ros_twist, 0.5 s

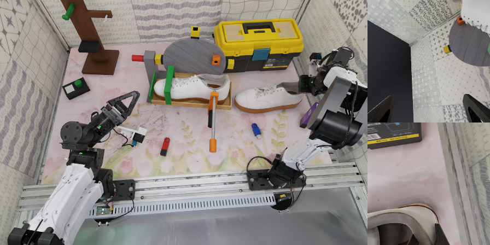R 334 -482 95, 50 -9 -86, -17 -99 0, 18. L 199 154 297, 55 -78 29, 60 12 -79, 88. Camera -192 26 833, 48 -2 -88, -7 -100 -2

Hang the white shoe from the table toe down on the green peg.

right_twist: {linear: {x: -0.026, y: 0.011, z: 0.186}, angular: {x: 0.17, y: -0.21, z: -0.20}}
right_gripper: {position: 0.000}
left_twist: {linear: {x: 0.000, y: 0.000, z: 0.000}, angular: {x: 0.00, y: 0.00, z: 0.00}}
left_gripper: {position: 0.089}
